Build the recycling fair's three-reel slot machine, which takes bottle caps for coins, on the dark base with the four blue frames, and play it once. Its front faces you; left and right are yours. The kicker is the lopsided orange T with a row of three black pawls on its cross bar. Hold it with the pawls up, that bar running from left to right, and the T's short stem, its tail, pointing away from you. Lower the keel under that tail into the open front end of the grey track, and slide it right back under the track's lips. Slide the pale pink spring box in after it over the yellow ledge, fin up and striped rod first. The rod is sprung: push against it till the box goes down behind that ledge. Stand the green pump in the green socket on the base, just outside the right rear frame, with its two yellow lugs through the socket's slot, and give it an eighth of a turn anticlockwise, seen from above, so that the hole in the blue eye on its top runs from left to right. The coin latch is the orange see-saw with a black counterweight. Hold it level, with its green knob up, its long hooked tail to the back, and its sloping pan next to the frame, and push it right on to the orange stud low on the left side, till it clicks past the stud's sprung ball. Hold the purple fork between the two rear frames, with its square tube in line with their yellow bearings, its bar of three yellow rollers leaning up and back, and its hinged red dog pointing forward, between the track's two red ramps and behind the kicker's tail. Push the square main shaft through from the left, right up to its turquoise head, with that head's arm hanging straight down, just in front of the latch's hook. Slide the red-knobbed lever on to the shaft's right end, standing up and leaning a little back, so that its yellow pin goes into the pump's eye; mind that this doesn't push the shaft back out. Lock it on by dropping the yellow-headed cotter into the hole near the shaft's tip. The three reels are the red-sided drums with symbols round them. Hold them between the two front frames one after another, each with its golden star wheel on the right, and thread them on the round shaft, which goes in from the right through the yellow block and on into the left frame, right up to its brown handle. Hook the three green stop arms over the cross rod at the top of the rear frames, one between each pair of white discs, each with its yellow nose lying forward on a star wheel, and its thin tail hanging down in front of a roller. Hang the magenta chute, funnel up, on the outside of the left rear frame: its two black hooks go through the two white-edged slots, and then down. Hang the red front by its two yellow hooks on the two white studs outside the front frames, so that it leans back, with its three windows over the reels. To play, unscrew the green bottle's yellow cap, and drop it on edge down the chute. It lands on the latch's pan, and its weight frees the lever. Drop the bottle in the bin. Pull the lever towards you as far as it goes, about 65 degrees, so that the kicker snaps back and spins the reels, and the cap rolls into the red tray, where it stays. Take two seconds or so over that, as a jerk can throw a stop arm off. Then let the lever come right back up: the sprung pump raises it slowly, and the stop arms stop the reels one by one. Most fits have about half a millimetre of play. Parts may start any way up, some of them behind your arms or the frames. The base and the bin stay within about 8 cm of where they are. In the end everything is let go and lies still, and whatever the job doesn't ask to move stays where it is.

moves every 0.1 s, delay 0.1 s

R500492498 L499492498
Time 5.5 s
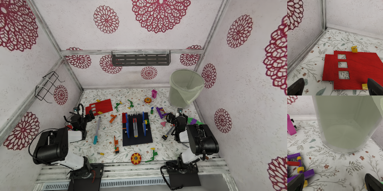C549 R570701371516532593599495485096 L384694371471532590594493533095

R500485497 L499484496
R497471493499499501500 L504471492498501499500
R495462490497498502500 L509460489497503499500
R489464486489496505500 L518462484490506496500
R484472483481494507500 L524469481484509494500
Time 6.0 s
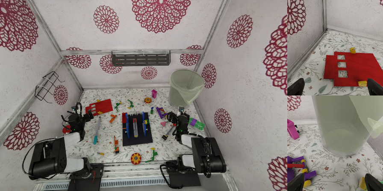C549 R570690369516530594599495485096 L385685368471533590594493533095

R480485478473493510500 L532482476477511492500
R478495473468492511500 L536492471472513490500
R477499469467492511500 L537496467470513490500
R476495466468492512500 L537494465470513489500
R476490465470492512500 L537491463471512489500
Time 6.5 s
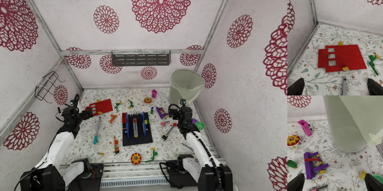C549 R563675363504554584600502494096 L397671361487555582597492521095

R476485465471492512500 L537488461472512489500
R476483465471492512500 L537487460472512489500
R475485464471492512500 L537487459472511489500
R475484462471492512500 L537487459472511489500
R475482461472492512500 L536487457472511489500
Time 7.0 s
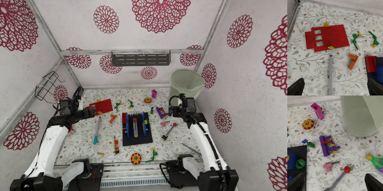C549 R557664356491574567599512501096 L409663352504575566599486510095

R475480461472492513500 L535484456472511489500
R475479460472492513500 L535483456472511490500
R481488466478494510500 L526490464478507492500
R487497472484496507500 L516498472484504494500
R492504477489498504500 L507503478489501496500
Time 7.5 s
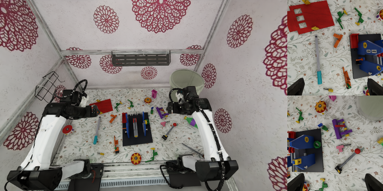C549 R550655347477587543597524504096 L421656342519588542598478501095

R494502485493499503500 L504501486494500496500
R495499490496499502500 L504498491496500497500
R495498493497499502500 L504497494498500497500
R496497495 L503497495498500497500
R497497498 L502497498
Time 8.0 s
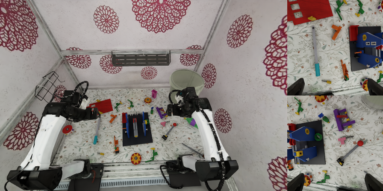C549 R549655343475589538597525504096 L422657339521590538597476502095

L501498499
hold
hold
hold
hold
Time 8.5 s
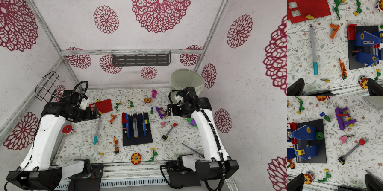C549 R549655343475589537597526504096 L422656338523590537597475502095

hold
hold
L501509506500502500489
L502518511499505500489
L505530518497509500482
L507540522496512499488
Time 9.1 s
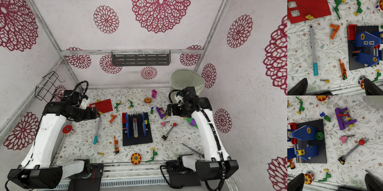C549 R549655343475589537597526504096 L422658340524590536597474502082

L509542524497514499493
L509541524498515499488
L510539525499516499488
L510539524499516498493
L511541523499517498488
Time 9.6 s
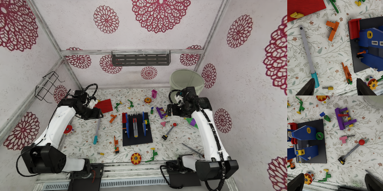C549 R548655343475589537597526504096 L425674348530593524596472491062

L512541521499517498488
L512540520499517498493
L512541520498517498488
L513541519498517498488
L512537518498516498493
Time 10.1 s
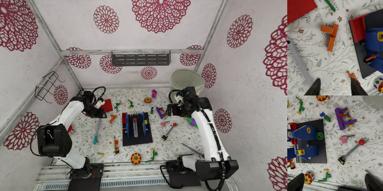C549 R548655343475589537597526504096 L427690357535593512592468477042

L510522515501513498500
L510515514502512497500
L510513511502511497500
L511515510500511498500
L510516507499510498500
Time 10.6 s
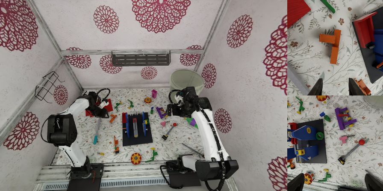C549 R548655343475589537597526504096 L428701363538592505588466467038

L509513505499509498500
L508510503500508498500
L508508502500507498500
L508509502499506499500
L508509502499506499500
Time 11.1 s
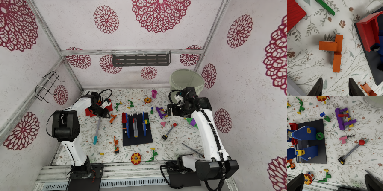C549 R548655343475589537597526504096 L429704365539592502586465463038

L508509501499506499500
L507506498499505499500
L506504497499505499500
L506502497500504499500
L506502497499504498500
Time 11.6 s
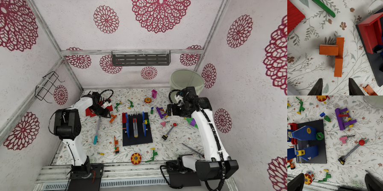C549 R548655343475589537597526504096 L430706367539592501585465461038

L506503496499504499500
L506503496499504499500
L505503496499503499500
L504502496
L501501497
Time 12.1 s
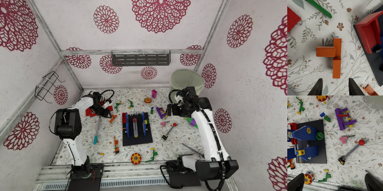C549 R548655343475589537597526504096 L431706366540592500584464458038

L500501497
L500502497
L500502497
L500502497
L500502497
L500502498
L500502497
L500501498
L500501498
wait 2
